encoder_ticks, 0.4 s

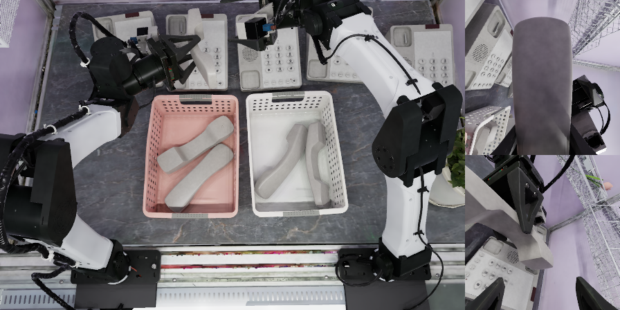R joints 21 129 117 -22 -59 -84, 481 37 242, 10 95 -29, 62 17 77, 73. L joints -9 102 53 40 47 -92, 443 111 204, 55 -83 -10, 19 1 98, 44. Camera 16 28 796, 30 1 -95, -1 -100 -1
2291,3516,3381,1792,1377,1097,73,1950,3210,2652,2506,2586,1000,44

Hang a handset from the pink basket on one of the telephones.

2417,3488,3397,1422,1612,1130,73,1962,3306,2853,2132,2389,1356,0
